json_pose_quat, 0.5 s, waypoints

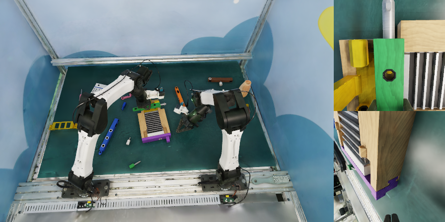R 253 -121 45, -35 71 -62, 23 -57 -79, 0. L 394 32 71, 3 -25 -97, -98 -17 1, 24. Camera -196 -40 946, 54 -3 -84, -5 -100 0
{"right": {"position": [0.253, -0.121, 0.045], "rotation": [0.424, -0.880, -0.182, 0.110], "gripper": 0.000}, "left": {"position": [0.394, 0.032, 0.071], "rotation": [0.087, 0.760, -0.637, 0.094], "gripper": 0.024}}

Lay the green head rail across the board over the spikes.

{"right": {"position": [0.254, -0.121, 0.045], "rotation": [0.426, -0.880, -0.181, 0.110]}, "left": {"position": [0.394, 0.032, 0.065], "rotation": [0.084, 0.758, -0.639, 0.099], "gripper": 0.012}}
